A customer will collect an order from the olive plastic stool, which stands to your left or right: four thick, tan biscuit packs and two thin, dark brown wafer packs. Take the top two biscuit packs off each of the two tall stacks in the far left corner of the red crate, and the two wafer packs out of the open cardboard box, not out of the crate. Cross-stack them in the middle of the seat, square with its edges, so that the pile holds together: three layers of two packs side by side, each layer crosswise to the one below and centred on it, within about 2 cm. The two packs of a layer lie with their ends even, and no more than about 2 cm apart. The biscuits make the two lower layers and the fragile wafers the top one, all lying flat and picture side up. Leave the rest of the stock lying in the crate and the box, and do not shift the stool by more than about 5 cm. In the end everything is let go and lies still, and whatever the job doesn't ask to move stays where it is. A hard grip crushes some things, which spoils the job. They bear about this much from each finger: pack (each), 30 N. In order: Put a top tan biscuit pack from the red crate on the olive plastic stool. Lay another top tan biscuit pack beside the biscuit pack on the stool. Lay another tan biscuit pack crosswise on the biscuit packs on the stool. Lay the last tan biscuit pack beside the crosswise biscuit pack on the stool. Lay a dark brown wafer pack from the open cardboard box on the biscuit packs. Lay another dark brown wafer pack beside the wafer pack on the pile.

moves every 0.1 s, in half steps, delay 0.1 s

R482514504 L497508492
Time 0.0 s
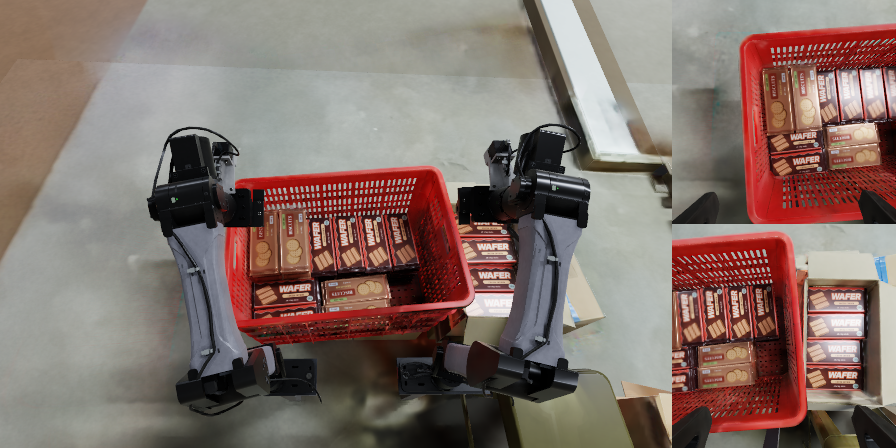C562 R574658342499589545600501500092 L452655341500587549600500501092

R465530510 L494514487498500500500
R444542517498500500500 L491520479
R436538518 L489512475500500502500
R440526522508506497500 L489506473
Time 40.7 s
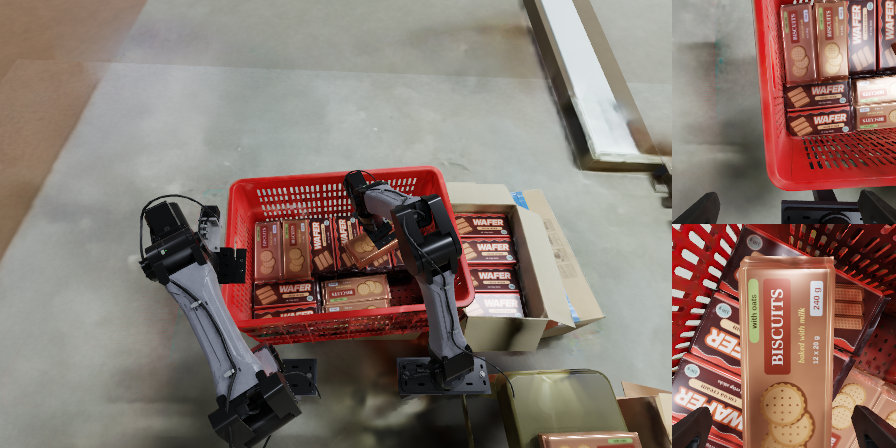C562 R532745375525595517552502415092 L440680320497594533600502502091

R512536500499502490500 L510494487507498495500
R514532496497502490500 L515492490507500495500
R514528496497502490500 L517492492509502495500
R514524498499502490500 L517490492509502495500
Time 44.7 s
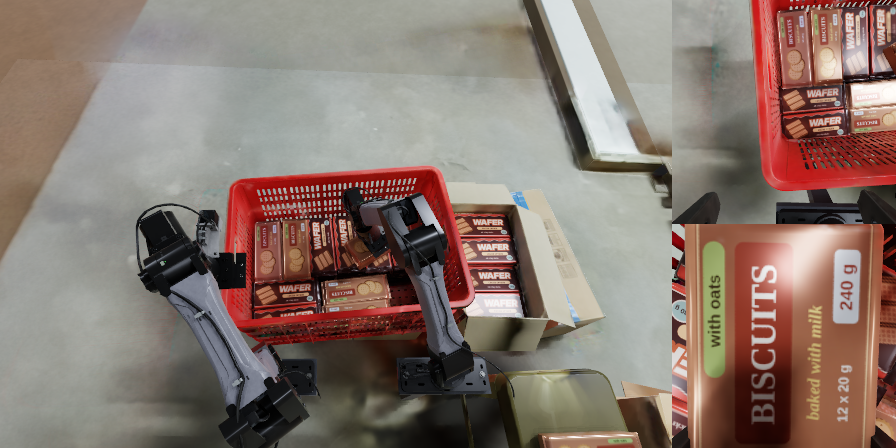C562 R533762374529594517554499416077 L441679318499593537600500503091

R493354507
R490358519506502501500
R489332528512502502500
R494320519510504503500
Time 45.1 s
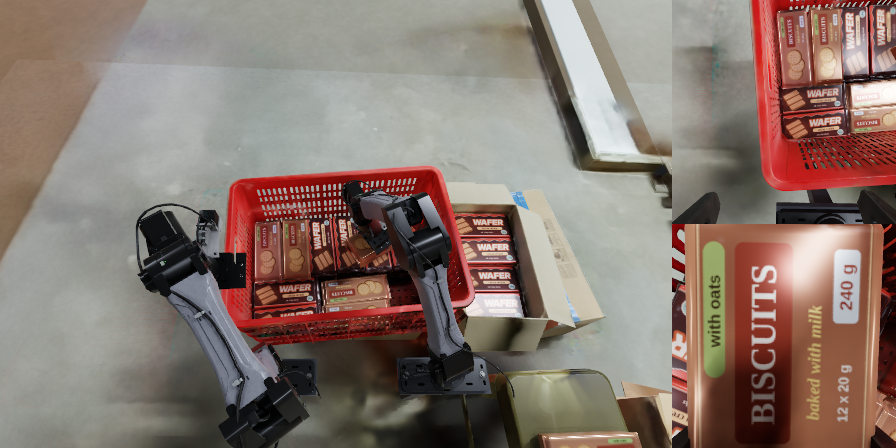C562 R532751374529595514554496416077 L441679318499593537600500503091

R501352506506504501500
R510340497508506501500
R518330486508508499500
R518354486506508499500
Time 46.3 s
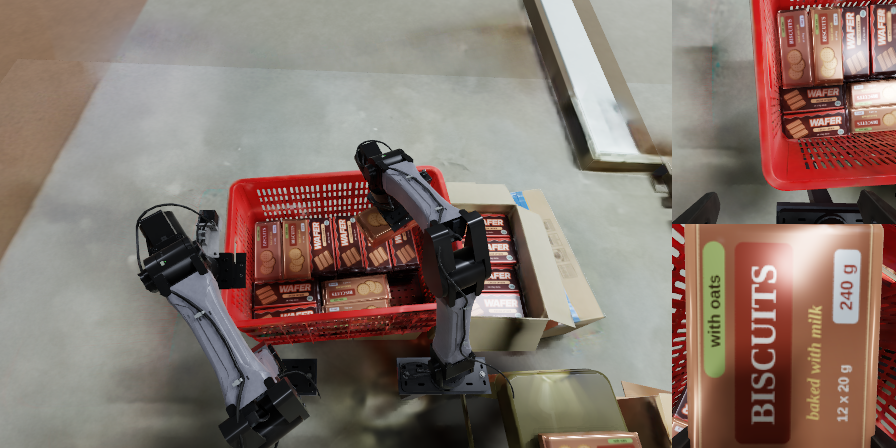C562 R541706366528595515551498414077 L441679318499593537600500503091

R593406408503514496500
R590410414505512495500
R582422419507510495500
R559440438505506495500
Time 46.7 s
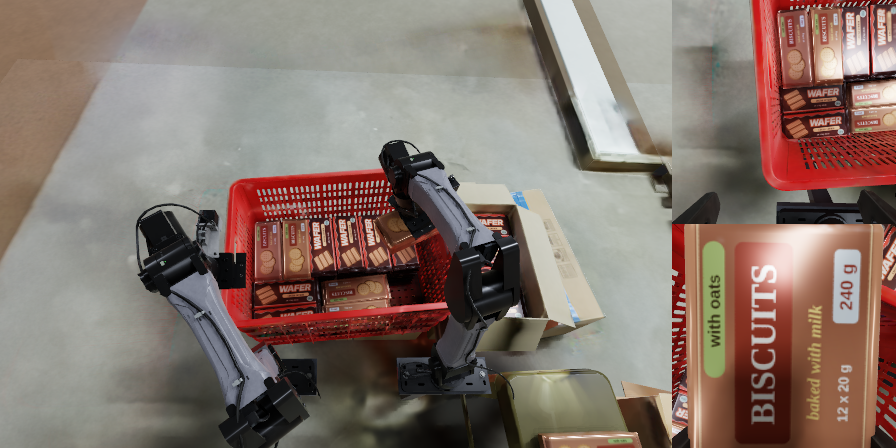C562 R553697355530595513545498411077 L441679318499593537600500503091

R561448438505506495500
R564452435505506495500
R577450424507508495500
R563450438508506497500
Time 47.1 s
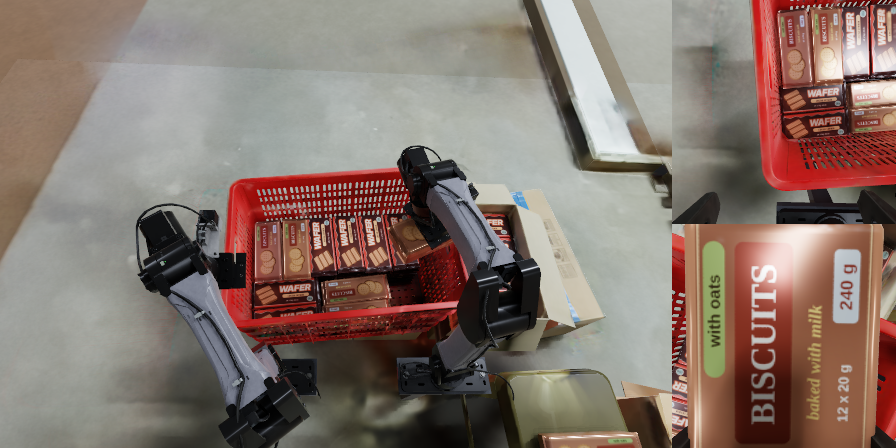C562 R561694347530595510542496409077 L441679318499593537600500503091

R561454438508506497500
R560462434508506497500
R571468423506506497500
R554466437508504497500
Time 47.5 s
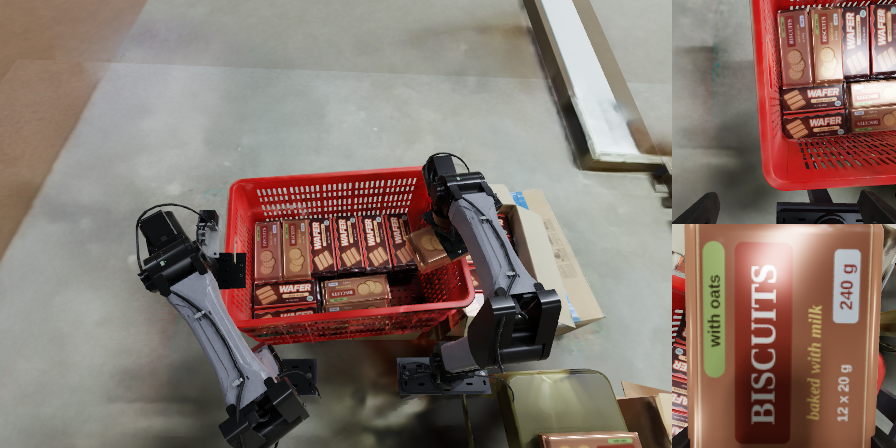C562 R571691338531594510538497408077 L441679318499593537600500503091

R551468439508504497500
R553474437508504497500
R563480425506506497500
R551476441508504499500
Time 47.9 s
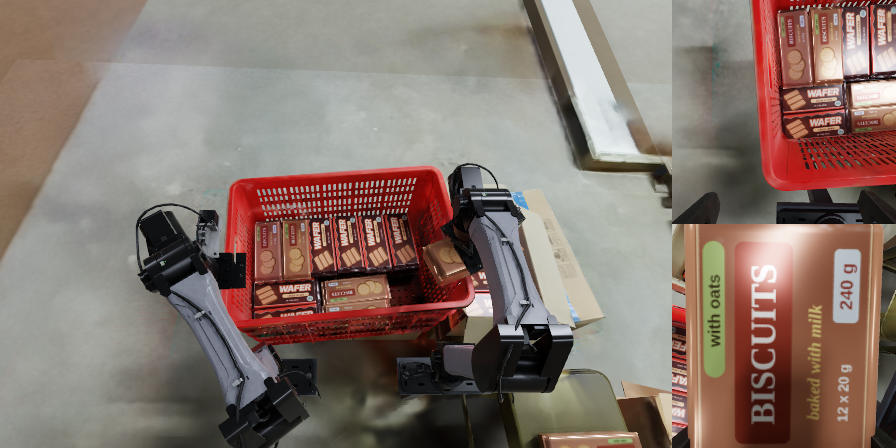C562 R580690330532594508535496406077 L441679318499593537600500503091

R545478444510502499500
R545484442508500499500
R554490431508502499500
R544484450510502497500
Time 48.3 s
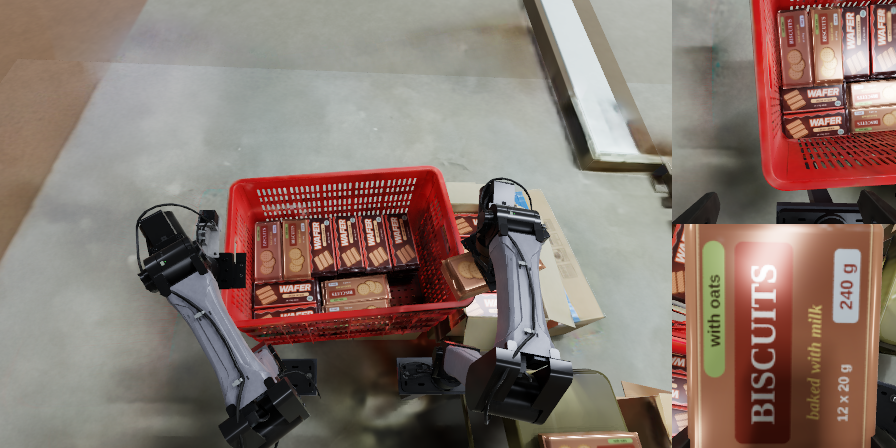C562 R589690320532595505531495405077 L441679318499593537600500503091

R543486454512498497500
R545490454512498497500
R555496443514500496500
R544488462515498494500
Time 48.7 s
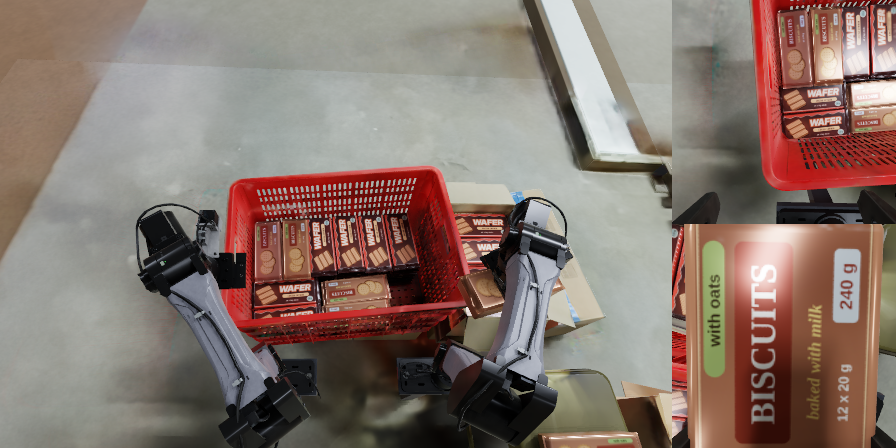C562 R596692309530595502526493404077 L441679318499593537600500503091

R545488470517496492500
R549490470517496492500
R561496458517498490500
R549490472517496488500
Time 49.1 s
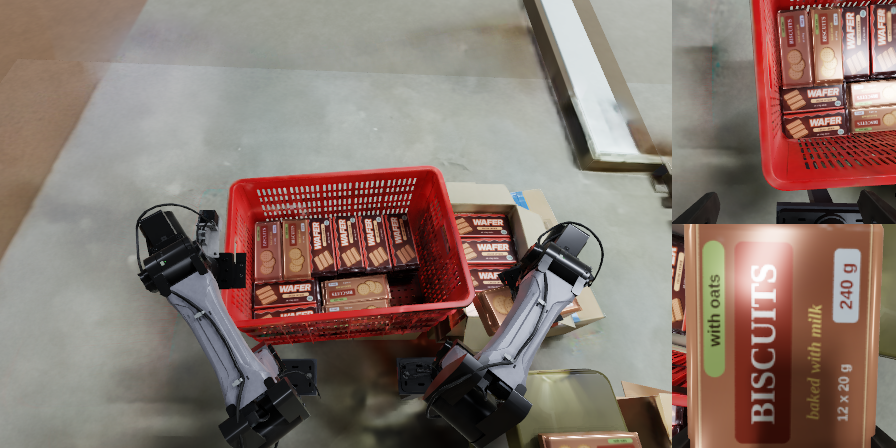C562 R604694300527596500522494403077 L441679318499593537600500503091

R550490478516492486500
R555492475516494484500
R568496461516498484500
R555490475514496482500
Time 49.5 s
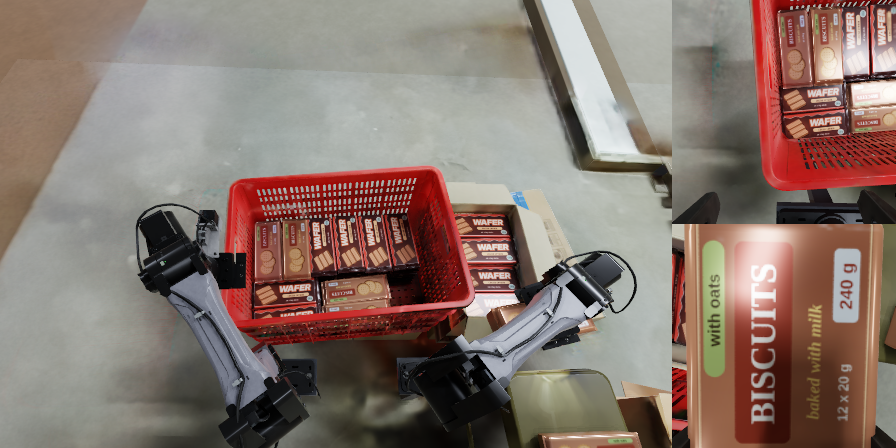C562 R610696291526597501519496402077 L441679318499593537600500503091

R560494478514494482500
R565500476512494484500
R576508460512500484500
R563500474510498483500
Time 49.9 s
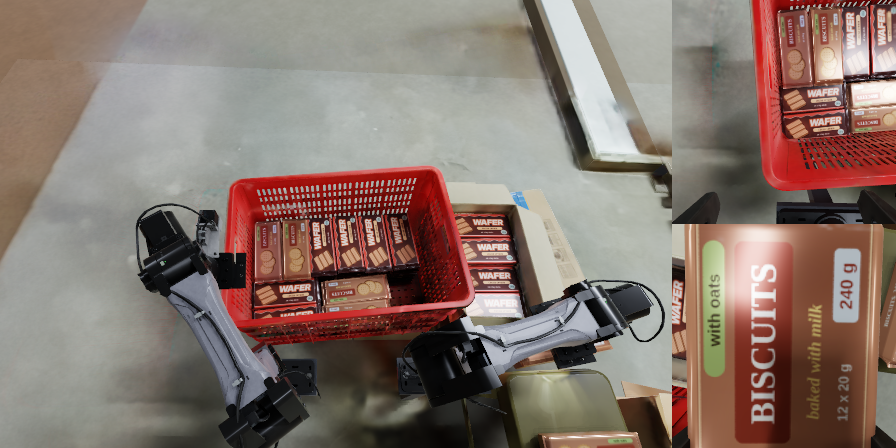C562 R617700283525597501517496401077 L441679318499593537600500503091

R566498478511496478500
R569500471511498478500
R579508458510500481500
R568502467508500481500
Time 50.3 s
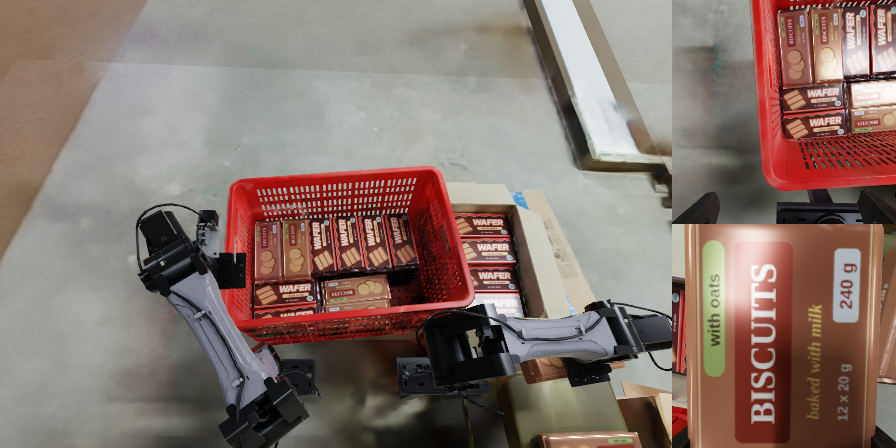C562 R623704276524597501514498401077 L441679318499593537600500503091

R569502471507498479500
R573502469507500477500
R579510456507504477500
R570502465507504477500
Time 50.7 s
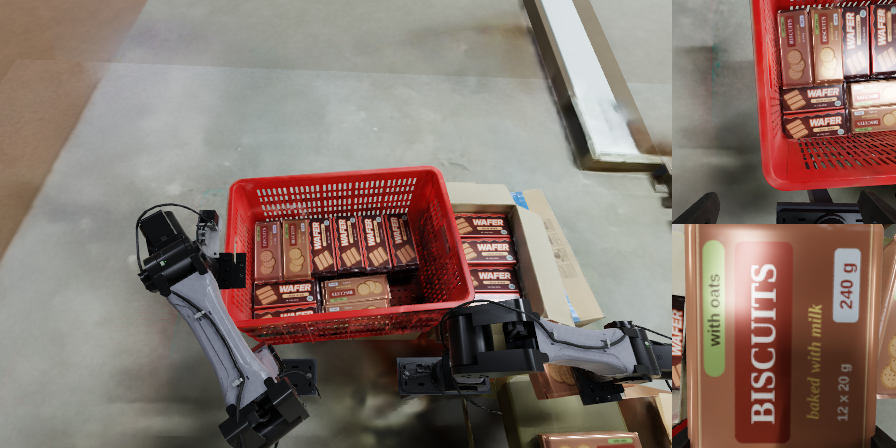C562 R629710269522597501512498401077 L441679318499593537600500503091

R568504465505504475500
R570510463505504475500
R573524453505508477500
R562514464505506477500
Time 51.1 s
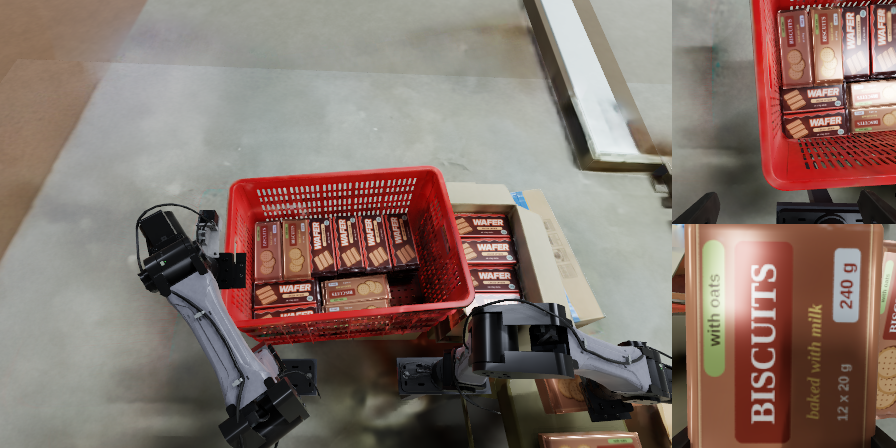C562 R635716261523597501508499400077 L441679318499593537600500503091

R552524477503504477500
R543530487503504475500
R539542487503504477500
R537536487503506479500
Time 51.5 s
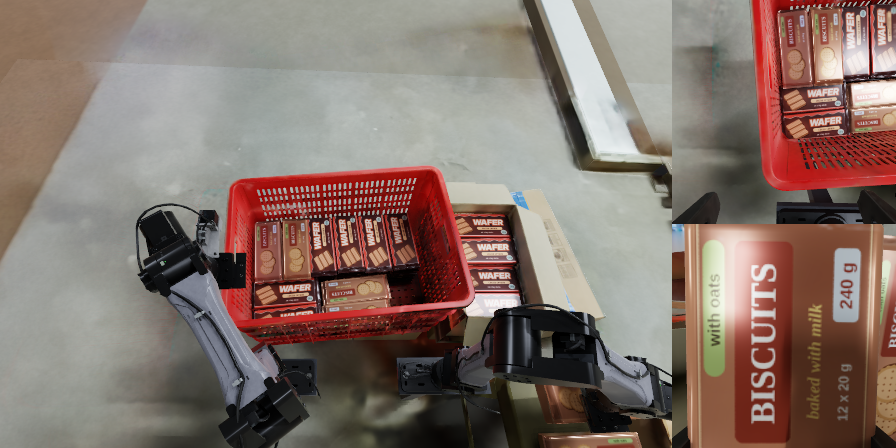C562 R636726258522598500505499400077 L441679318499593537600500503091

R543520491503504477500
R547508492503502473500
R544504494503502473500
R538502495503502477500
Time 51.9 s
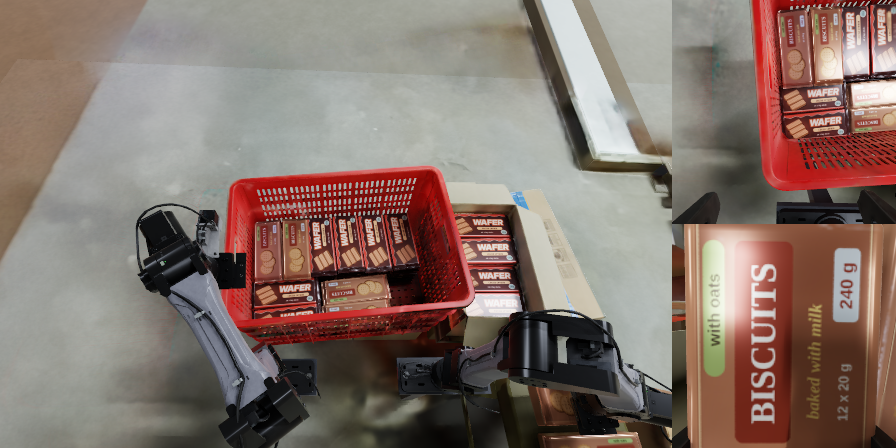C562 R637733257523597500504499400077 L441679318499593537600500503091

R536498497503502479500
R536496497503502479500
R534496500503502479500
R532496500503502479500
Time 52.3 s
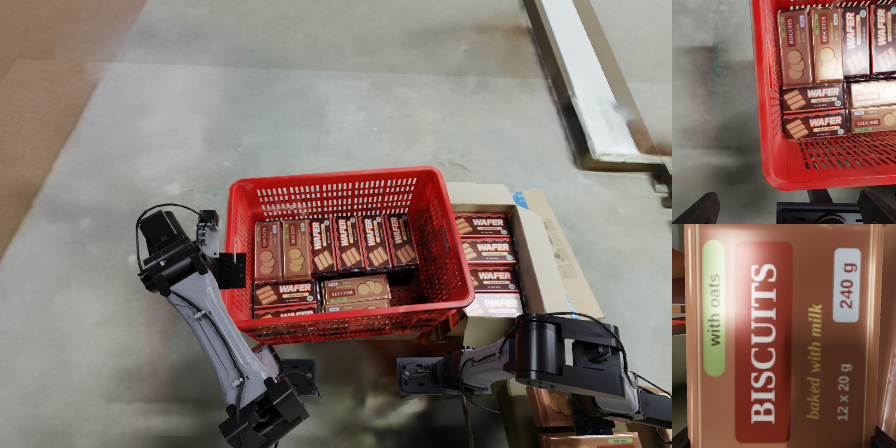C562 R637736257524597499504498400077 L441679318499593537600500503091

R532496500504502481500
R532488500504500481500
R532482500504500481500
R532480500504502481500
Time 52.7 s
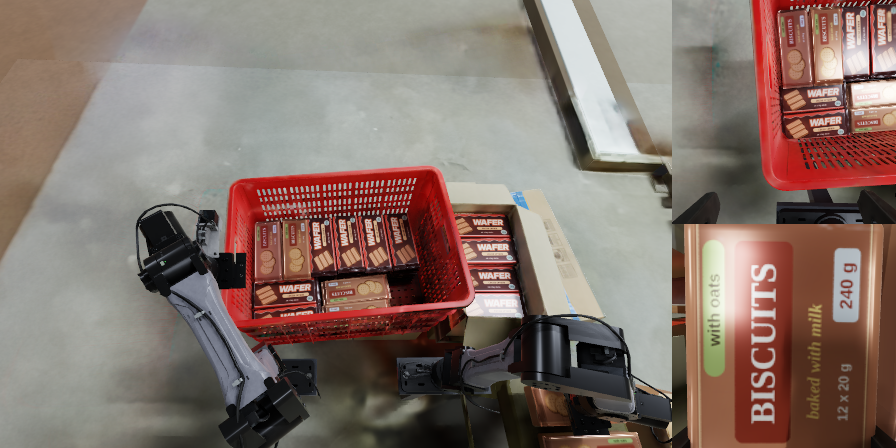C562 R638738257524597499504498400077 L441679318499593537600500503091

R530480500504502481500
R530480500504502481500
R526480501504502483500
R520482499504502487500
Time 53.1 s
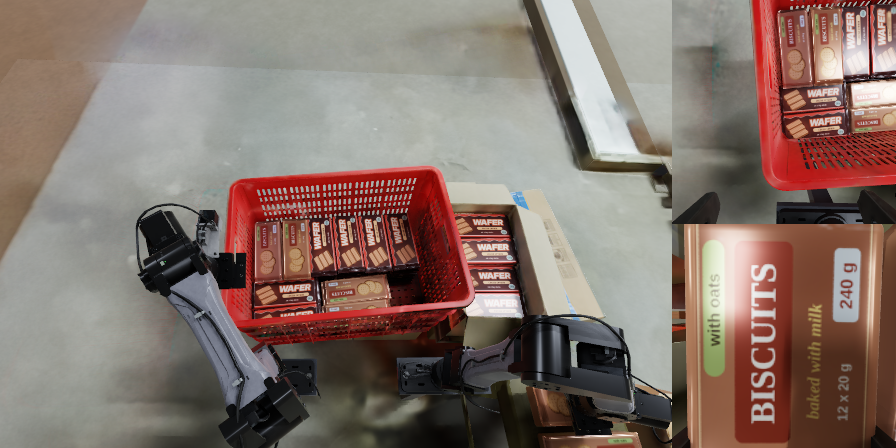C562 R640738257528596500504499400077 L441679318499593537600500503091

R514484498503502490500
R508484499501502494500
R506486499
R504488499
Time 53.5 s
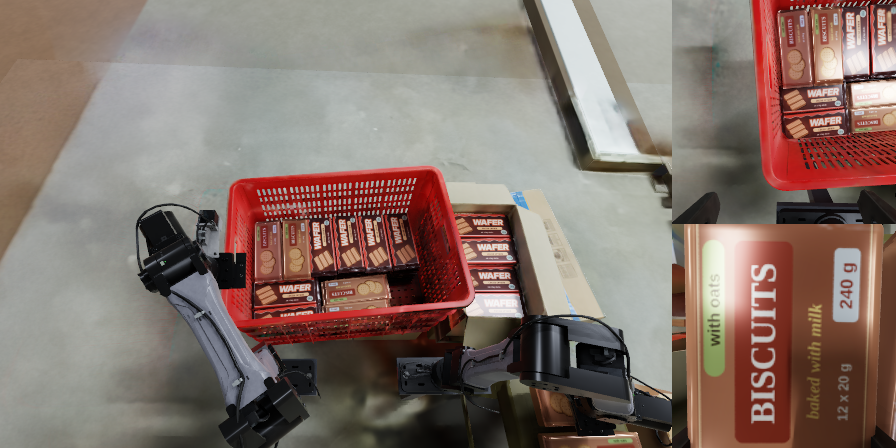C562 R641737257531595501504500400077 L441679318499593537600500503091

R502494500
hold
hold
hold
